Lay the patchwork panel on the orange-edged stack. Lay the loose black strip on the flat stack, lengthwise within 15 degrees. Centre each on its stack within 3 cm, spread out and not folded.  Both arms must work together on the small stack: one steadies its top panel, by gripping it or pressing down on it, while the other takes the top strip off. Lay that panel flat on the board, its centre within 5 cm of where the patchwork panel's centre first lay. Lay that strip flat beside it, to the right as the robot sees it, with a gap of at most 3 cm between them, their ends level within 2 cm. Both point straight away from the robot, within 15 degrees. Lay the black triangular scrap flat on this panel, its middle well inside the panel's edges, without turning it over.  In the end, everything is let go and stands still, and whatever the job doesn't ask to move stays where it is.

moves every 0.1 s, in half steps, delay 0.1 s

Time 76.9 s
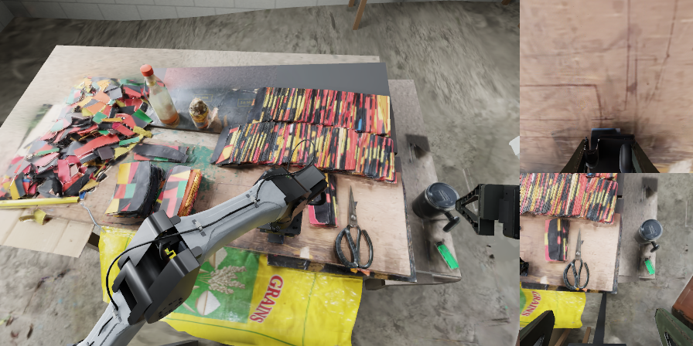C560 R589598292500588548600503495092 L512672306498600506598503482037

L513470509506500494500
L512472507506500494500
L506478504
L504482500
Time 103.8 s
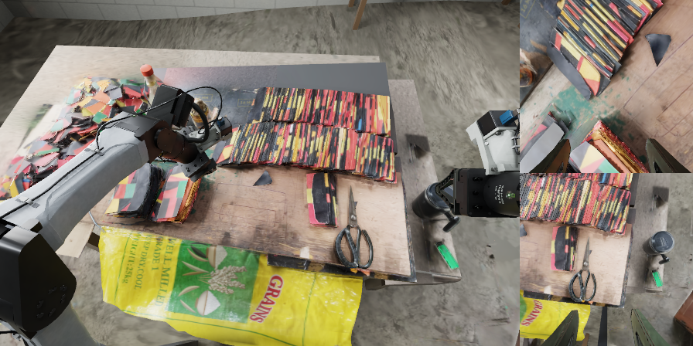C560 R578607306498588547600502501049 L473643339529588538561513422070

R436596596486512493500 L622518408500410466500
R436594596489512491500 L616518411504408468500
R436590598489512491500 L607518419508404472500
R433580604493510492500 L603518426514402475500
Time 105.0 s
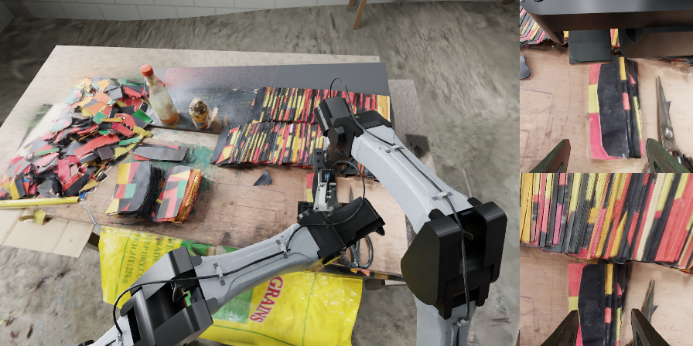C560 R544660341506598521600494499049 L541659317512572568599491493070

R494536506 L499546508508490505500
R500528494 L498524506508492505500
R501524492494504498500 L494514504508494505500
R500522494 L494514502508494507500
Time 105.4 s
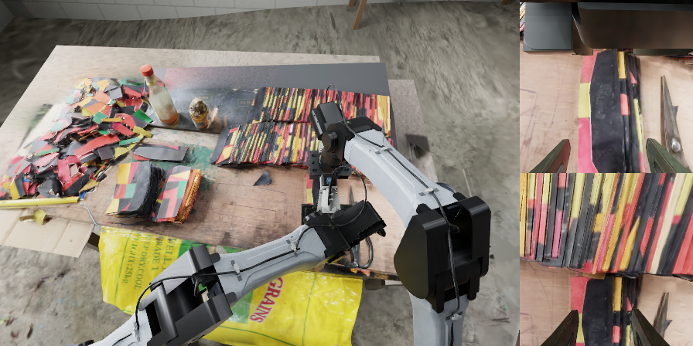C560 R543661342505597523600495497049 L542662318511572569599490494070

R500522494 L490518501506494506500
R500522494 L490518499505494508500
R500518494 L492518499506494506500
R500512496 L494516496504496506500
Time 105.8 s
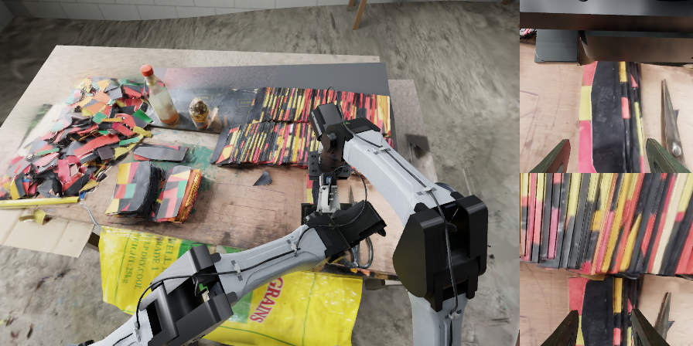C560 R544663342506597522600495496049 L541663319509570570600492496070

R500506496 L498508494
L502502494
hold
hold
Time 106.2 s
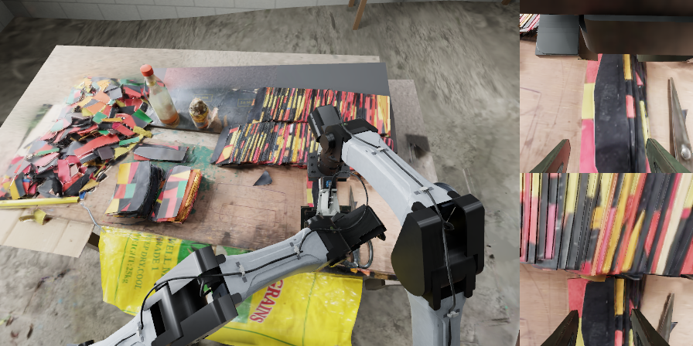C560 R543664342506598521600495496049 L541664318507570571600493497070

hold
hold
hold
hold
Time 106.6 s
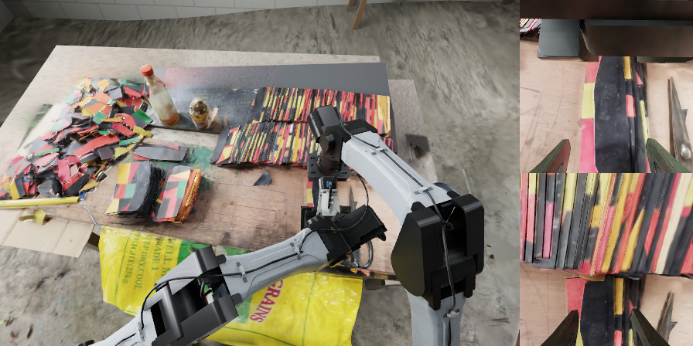C560 R544664342507598521600494496049 L541664318507570571600493497070

L498506498498504500500
L498510494500506500500
L496516494498506500500
L491524491498506504500
L495518492498506502500
L495518492498506502500
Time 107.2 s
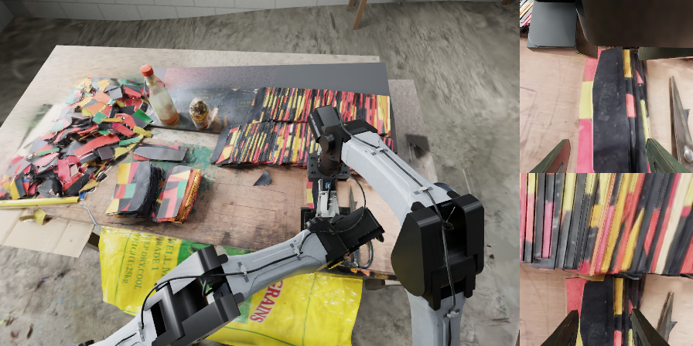C560 R544664342507598521600494496049 L541667318508569572600492496070

L495518492496506504500
L495520492496506504500
L495524492496506504500
L495532492496506504500
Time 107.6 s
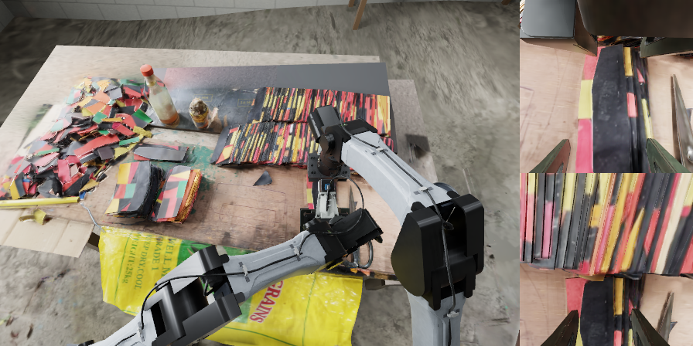C560 R544664342507598521600494496049 L541667318509568572600491496070

L493532492496504506500
L493530492496504506500
L493526492496504506500
L493522492496504506500
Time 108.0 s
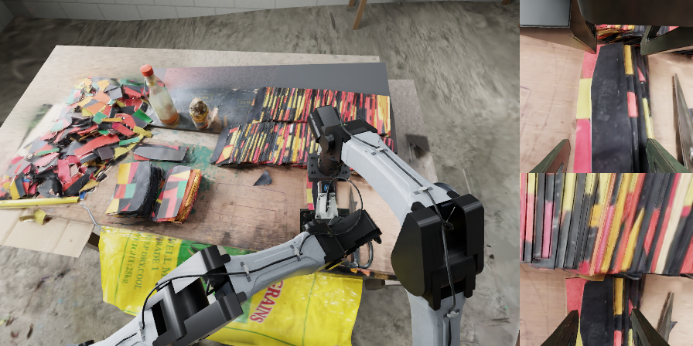C560 R544664342507598521600494496049 L541669318509568572600491496070

L495520492496504504500
L493520492496504504500
L495520492496504504500
L494514494496504504500
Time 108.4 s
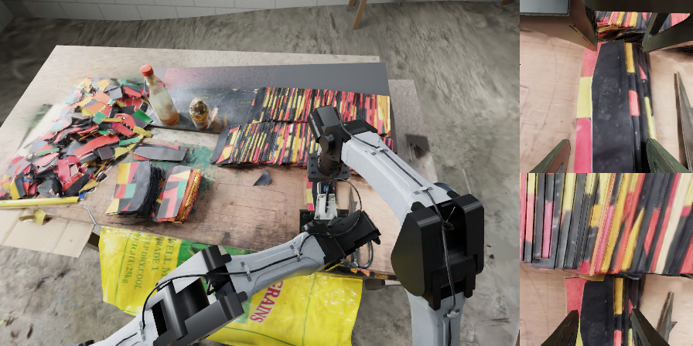C560 R544664342507598521600494496049 L541670318509568572600491496070

L494514494496504506500
L495512492496504504500
L494512494496504504500
L494512494496504504495
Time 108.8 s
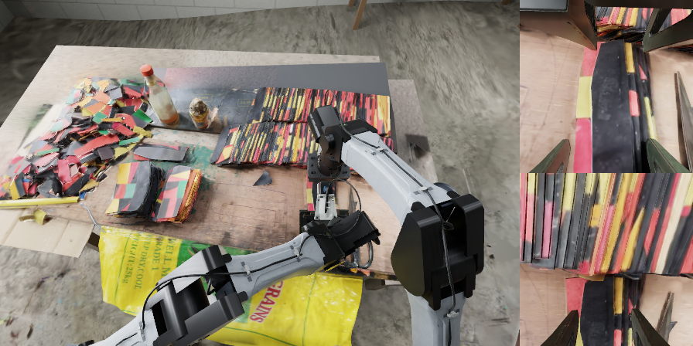C560 R544664342507598521600494496049 L541670318509568573599491496070

L494512494496504506495
L492512493496504506492
L492512493496504506492
L492512493496502506492
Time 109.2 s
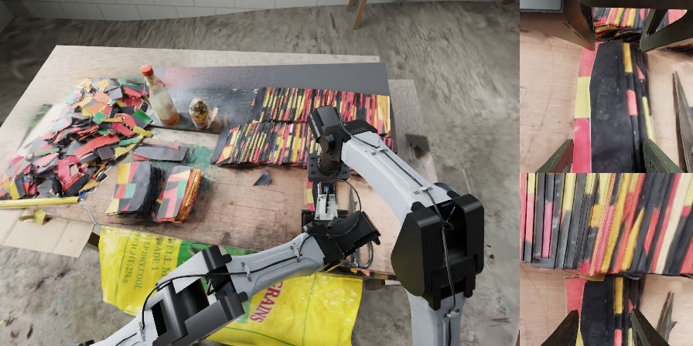C560 R544664342507598521600494496049 L542670318510568573599491495060

L492512493496502506492
L494512496496502504492
L494512496496502504492
L494512496496502504495
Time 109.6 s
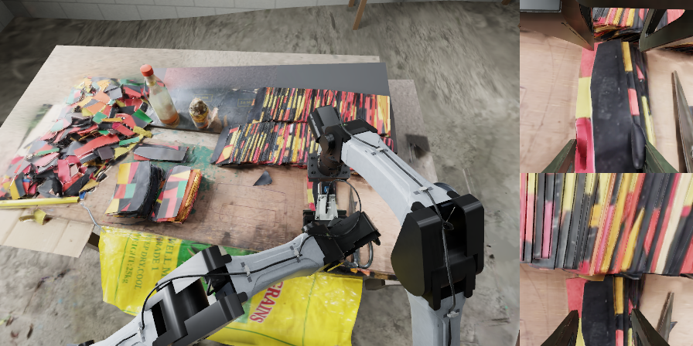C560 R544664342507598521600494496049 L542670318510568573599491495057

L492512495496502504506
L492512495496502504500
L492512495496502504500
L492514493496502506500
L492514493496502506500
R492504497502498500500 L492512495496502504500
R486508495 L494512496
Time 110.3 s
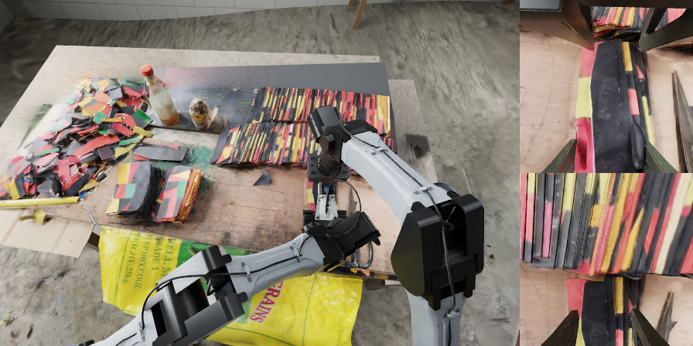C560 R544665341507598520600494496049 L542670318510568573599491495057

R484508497502496500500 L492512493496502504500
R488502503 L492512495496502506500
R494504506 L492512495496502506500
R498508506 L492512495496502504500
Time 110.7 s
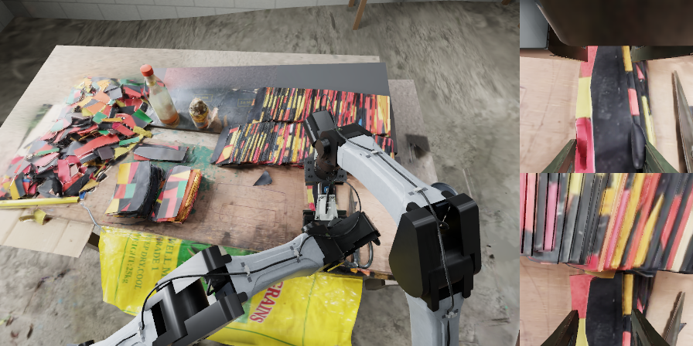C560 R542667340507598520600494498049 L542670318510568573599491495057

R498510506 L494510496
R498510506 L492512495496502504500
R500514506 L492512493496502506500
R498518506 L492512493496502506500
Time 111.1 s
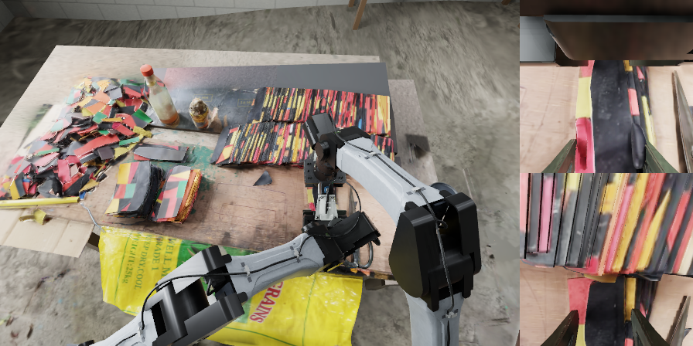C560 R542669340507598520600494498049 L542670318510568573599491495057

R500514506 L492512495496502504500
R500512504 L494510496
R500510502 L494510496
R500510502 L494510496
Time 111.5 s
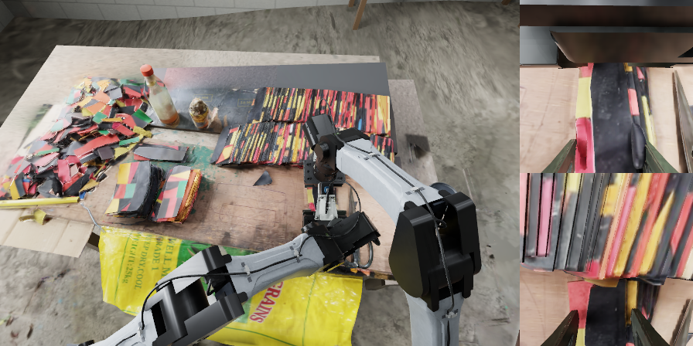C560 R542669340506598521600494498049 L542670318510568573599491495057

R500510502 L494510496
R500510500 L494510496
R500510500 L494508496
R500508498 L494508496
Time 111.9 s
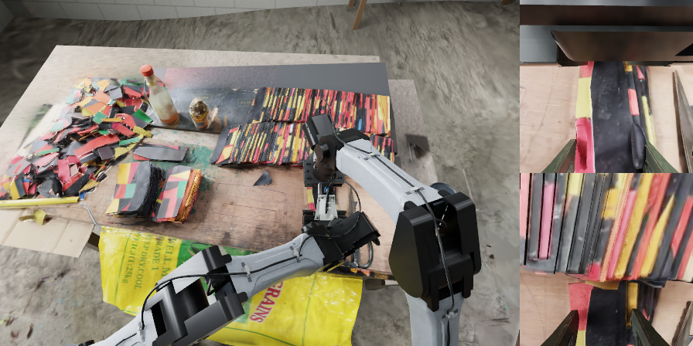C560 R542669341506597522600494498049 L542670318510568573599491495057

R500508498 L494508498
R500508498 L494508496
R500508498 L494508496
R500508498 L494508496
R500508498498500500495 L494508496
R500508498498500500495 L494508496
R502508498498500500492 L494508496
R502508496498500500492 L494508496
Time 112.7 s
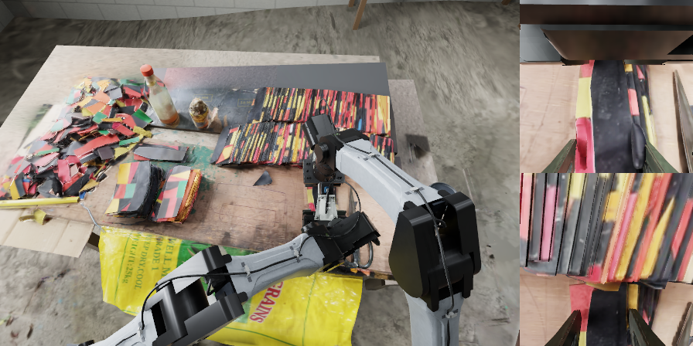C560 R541669341506597523600494498041 L541670318510568573599491494057

R502508496496500500492 L494508496
R502508494496500500492 L494508496
R502506496496500500492 L494508496
R502506496496500500492 L494508496
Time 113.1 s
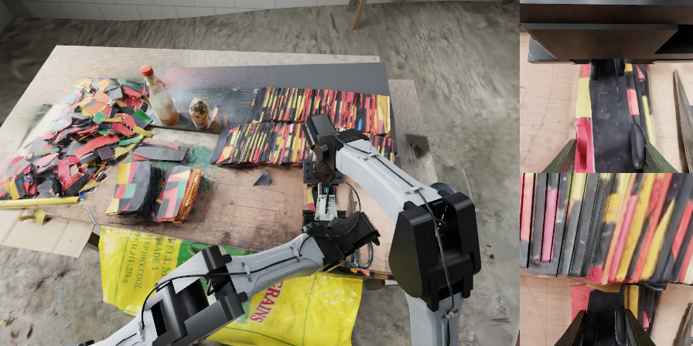C560 R541669341506597523600494498034 L541670318510568573599491494057

R502506496496500500495 L494508496
R500506496498500500495 L494508498
R500506498498500500506 L494508496
R502506496 L494508496
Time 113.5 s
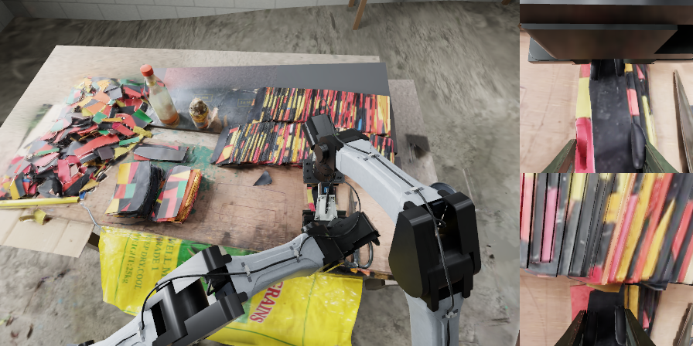C560 R541669341506597523600494498034 L541670318510568573599491494057

R502506496 L494508496
R502506496 L494508498
R502506496 L494508496
R502506496 L494508496
R502506496 L494508498
R502506496 L494508496
R502506496 L494508496
R502506496 L494508496
R502506496 L494508496
R500506496 L494508496
R500498494 L494508496
R500488494 L494508496
R500476494 L494508496
R498464494 L494508496
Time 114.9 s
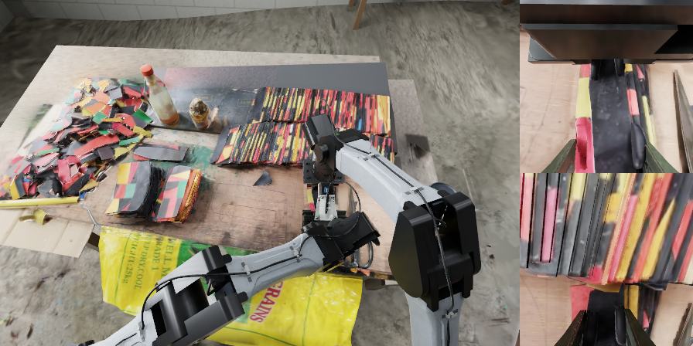C560 R542669341506597522600494498034 L541670318510568573599491494057

R498454498504500500500 L494508496
R496442502508500503500 L494510496
R494444506510500503500 L494510498
R493444508510500503500 L494508498
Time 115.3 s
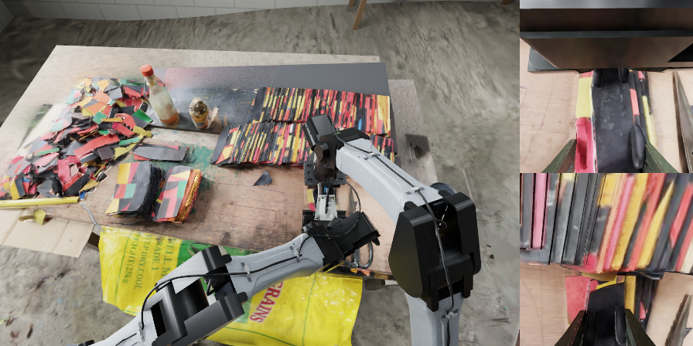C560 R542669339507598519600493498034 L541670318510568573599491494057

R493444510512500503500 L494510496
R493444510512500503500 L494508498
R493446512512500503500 L494508498
R491446511514500503500 L494510496
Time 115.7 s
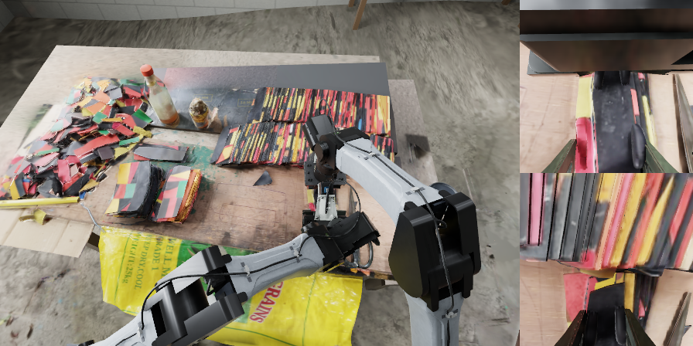C560 R542669338508598518600492498034 L541670318510568573599491494057

R491446515514500505500 L494508498
R493450516514500505500 L494510498
R495458516512500505500 L494510498
R493462514510500505500 L494512498
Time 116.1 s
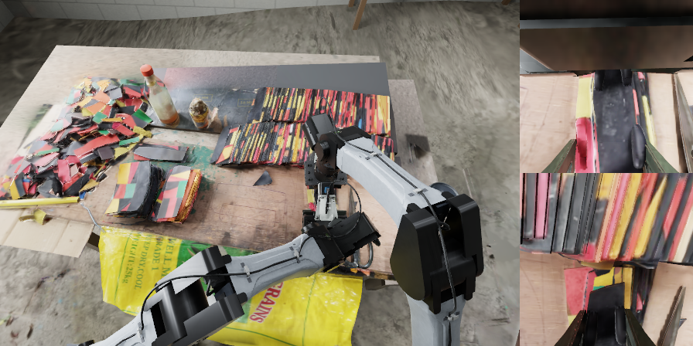C560 R542666338508598519600492498034 L541670318510567573599491495057

R493472510508500503500 L496510498
R495488508 L496512496494500502500
R496500504 L498510496
R500510502 L498510496
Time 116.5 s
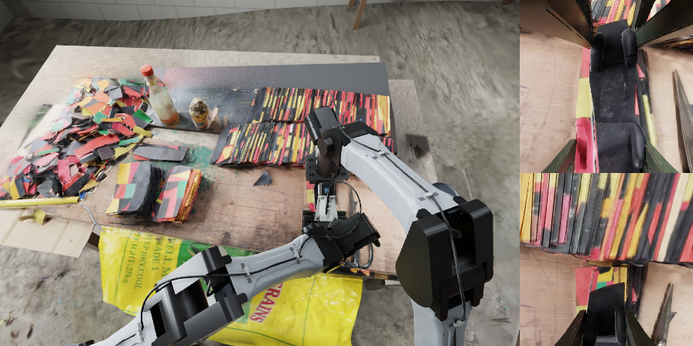C560 R541661340507597524600494498034 L541670317510567573600492494057

R500514500 L498510498
R500514500 L498510498
R500514500 L498510498
R500514500 L498510498
R500512500 L498510498
R500512500 L500510498
R500512500 L500510496
R500512498 L500510496
R500512498 L498510498
R500512498 L498510498
R502510498 L498510498
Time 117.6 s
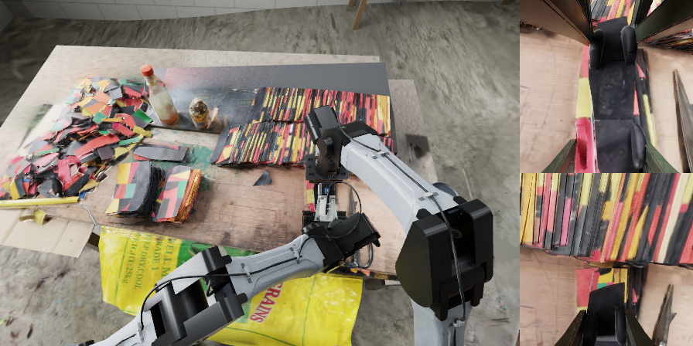C560 R541661340507597524600494498034 L541670317510568573600492494057

R500506498 L498510498
L498510498
L500510498
L498510498
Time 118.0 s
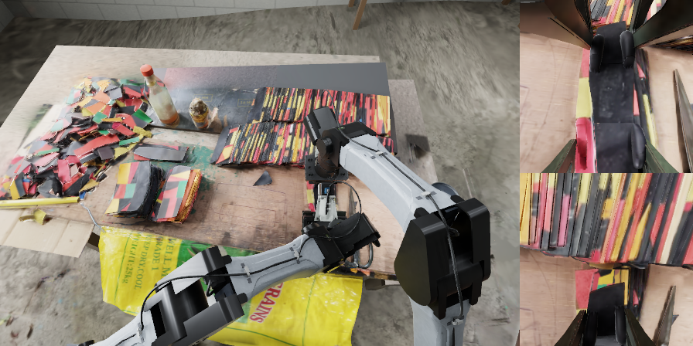C560 R541662340507597523600494498034 L541670317510568573600492494057

R502484498 L500510498
R502468496502500500500 L500510498
R502442498506500500500 L500510498
R504420498508500501500 L498510498
R508396501514498501500 L498510498
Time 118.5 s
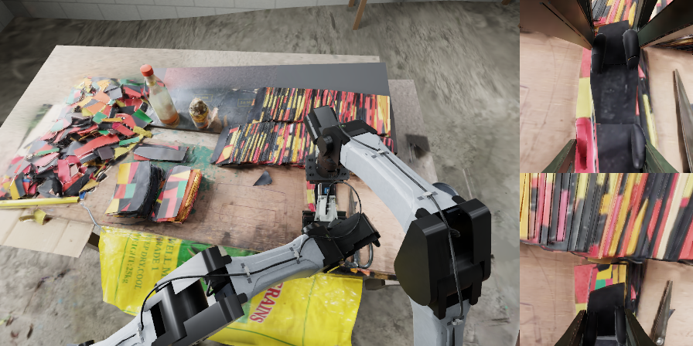C560 R542659338508598520600492498034 L541670317510568573600492494057

R510380505518498503500 L500510498
R520370503520498503500 L500510498
R526364506524498504500 L500508498
R544374499522498503500 L500508498
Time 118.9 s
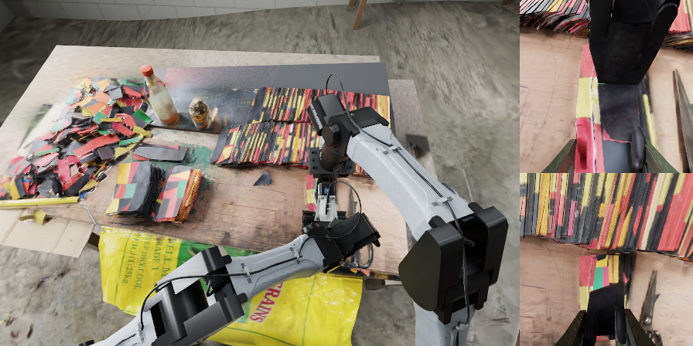C560 R542647338507597524600494498034 L541670317510568573600492494057

R563386494518500503500 L500510498
R591406486514502505500 L498508498
R605424481510502507500 L498510498
R606444471505500508500 L500508498
